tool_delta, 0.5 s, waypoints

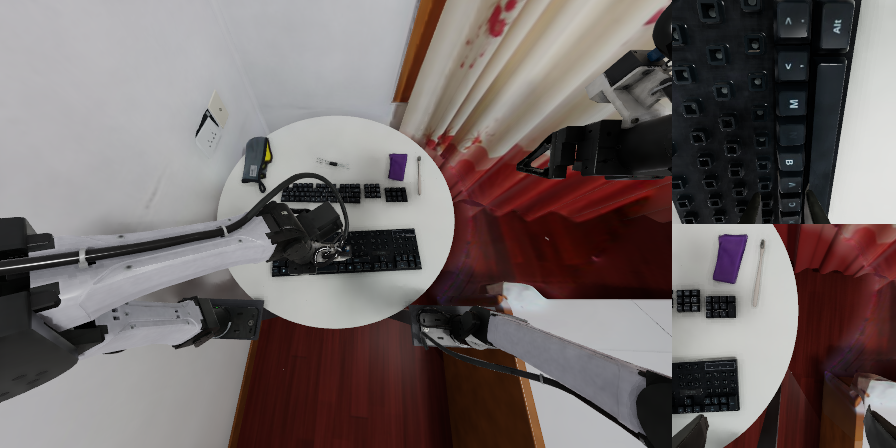R 355 257 209, 0 89 46, 100 1 -1, 92. L -82 527 112, 4 100 2, 4 2 -100, 23. Camera 573, -1 92 38, 100 1 0

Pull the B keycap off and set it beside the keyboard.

R500500500500500500500 L519500497501501499506
